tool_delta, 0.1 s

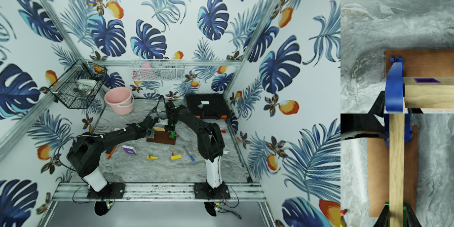R -21 709 427, -34 94 5, 12 0 99, 25. L -153 742 415, 2 87 49, 99 4 -12, 30. Camera 808, 0 78 63, 100 0 0

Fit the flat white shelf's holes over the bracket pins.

R499498502501500500499 L504502497498502499501
